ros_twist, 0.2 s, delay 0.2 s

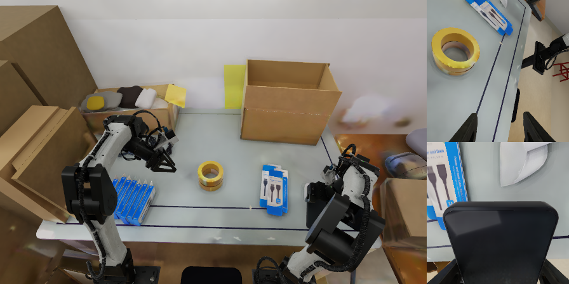R 238 -407 111, 12 14 -98, -23 -96 -17, 79. L 318 128 211, -14 -77 -62, -81 -27 52, 48. Camera -128 -42 850, 66 3 -75, 3 -100 -1

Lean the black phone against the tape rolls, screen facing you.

right_twist: {linear: {x: 0.020, y: 0.122, z: -0.001}, angular: {x: 0.25, y: -0.19, z: -0.30}}
right_gripper: {position: 0.038}
left_twist: {linear: {x: -0.004, y: -0.009, z: -0.008}, angular: {x: 0.00, y: -0.02, z: -0.02}}
left_gripper: {position: 0.047}
